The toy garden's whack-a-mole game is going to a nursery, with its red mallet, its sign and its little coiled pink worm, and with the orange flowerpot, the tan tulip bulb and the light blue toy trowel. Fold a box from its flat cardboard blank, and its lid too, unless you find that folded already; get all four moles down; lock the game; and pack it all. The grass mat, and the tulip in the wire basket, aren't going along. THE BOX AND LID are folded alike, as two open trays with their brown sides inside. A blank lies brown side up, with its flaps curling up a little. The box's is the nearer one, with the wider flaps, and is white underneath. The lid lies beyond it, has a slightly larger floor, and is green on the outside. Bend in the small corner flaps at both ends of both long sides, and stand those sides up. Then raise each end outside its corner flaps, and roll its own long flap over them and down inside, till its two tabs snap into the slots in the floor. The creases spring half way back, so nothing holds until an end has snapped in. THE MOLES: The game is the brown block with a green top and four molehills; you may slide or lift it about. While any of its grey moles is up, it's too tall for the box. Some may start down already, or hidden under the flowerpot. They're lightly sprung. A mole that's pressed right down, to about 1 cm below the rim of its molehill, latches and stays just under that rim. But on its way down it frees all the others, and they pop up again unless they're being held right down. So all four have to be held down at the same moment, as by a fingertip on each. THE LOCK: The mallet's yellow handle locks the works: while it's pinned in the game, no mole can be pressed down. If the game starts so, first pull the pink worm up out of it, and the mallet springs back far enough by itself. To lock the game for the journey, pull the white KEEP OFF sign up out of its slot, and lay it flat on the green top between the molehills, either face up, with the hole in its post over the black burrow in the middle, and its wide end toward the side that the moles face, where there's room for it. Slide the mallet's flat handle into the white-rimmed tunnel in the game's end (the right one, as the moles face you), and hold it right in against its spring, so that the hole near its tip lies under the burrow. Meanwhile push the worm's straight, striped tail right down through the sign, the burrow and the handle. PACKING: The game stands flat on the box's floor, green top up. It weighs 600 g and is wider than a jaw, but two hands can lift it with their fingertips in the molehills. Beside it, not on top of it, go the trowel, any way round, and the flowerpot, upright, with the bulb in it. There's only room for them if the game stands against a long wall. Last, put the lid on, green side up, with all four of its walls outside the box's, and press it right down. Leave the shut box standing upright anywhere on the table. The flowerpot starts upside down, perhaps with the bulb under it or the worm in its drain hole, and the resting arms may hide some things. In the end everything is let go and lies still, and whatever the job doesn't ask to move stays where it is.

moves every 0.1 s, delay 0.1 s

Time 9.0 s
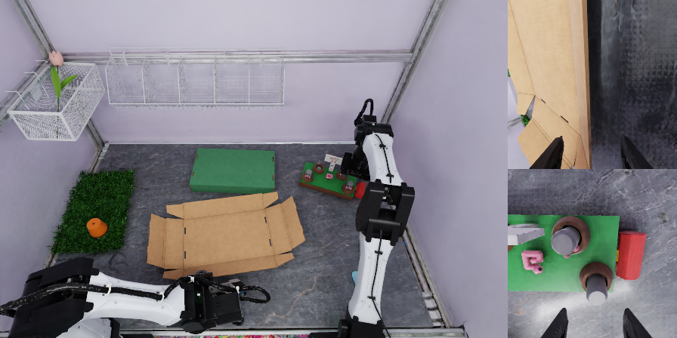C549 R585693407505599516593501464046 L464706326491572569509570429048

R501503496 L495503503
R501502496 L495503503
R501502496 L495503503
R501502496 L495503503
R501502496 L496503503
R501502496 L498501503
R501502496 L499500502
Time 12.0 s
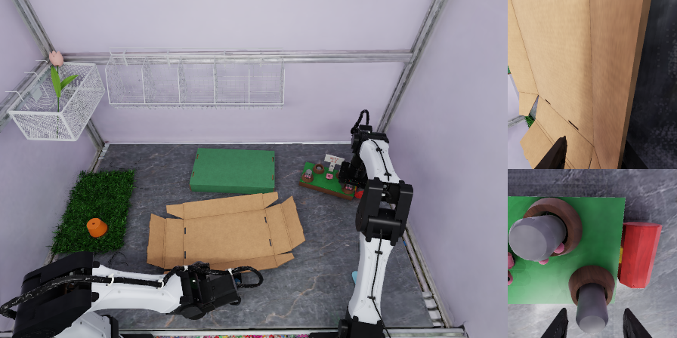C549 R585703404505599510593499464046 L460707335487570570508571430042

R500494508505500499500 L508503496499502497486
R500494507504500500500 L506503495499502497492
R500495506504500500500 L506505494499501498487
R500494506504500500500 L506506492499501498487
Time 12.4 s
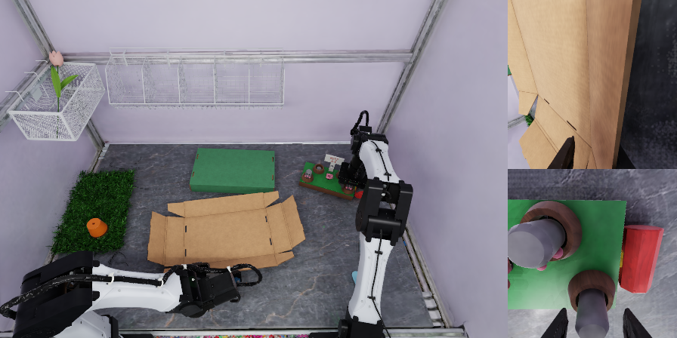C549 R585703405505599511593499464046 L460708335487570570507571430023

R500494506504500500500 L507505492499501497493
R500494505503500500473 L505505493499500498491
R500494505503500500473 L504504495499500498491
R499494505503500500475 L504503496499500499495
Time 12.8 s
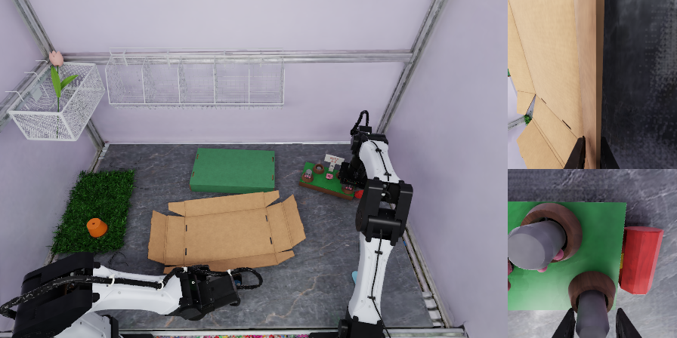C549 R584703405505599511593500464022 L461708334489570571508571430006

R501494504503500499488 L504503495
R501494504503500499479 L504504495498501499495
R501494504503500499479 L504504495
R501494504503500499479 L504505494496501499500
